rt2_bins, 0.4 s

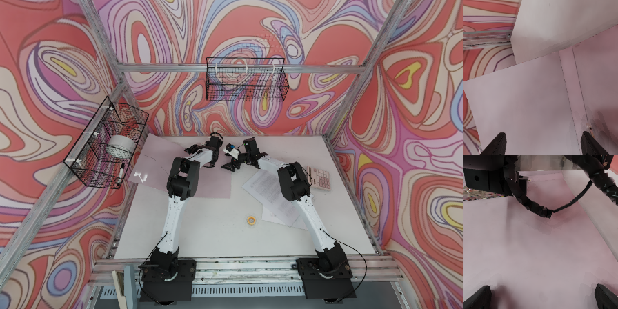R 537 91 18, 20 88 -42, 98 -22 0, 88. L 553 293 51, 43 79 -44, -23 -37 -90, 64. Camera -115 72 873, 63 -2 -78, -2 -100 1

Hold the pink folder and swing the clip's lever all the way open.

0 128 128 128 128 128 128 22 128 128 128 128 128 128 85
